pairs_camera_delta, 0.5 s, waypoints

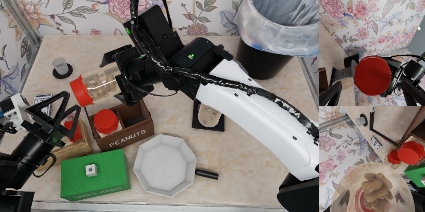R -110 -61 523, -72 7 69, 36 89 29, 72. L -199 -3 501, 52 -80 30, 11 -29 -95, 95. Camera 710, -2 -51 -86

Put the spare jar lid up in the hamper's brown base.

R: position x=+0 y=-1 z=-2 rotation rx=+0.2 ry=-0.2 rz=+0.1 grip=-11 | L: position x=+11 y=-17 z=+4 rotation rx=+0.1 ry=+0.1 rz=+0.0 grip=+1
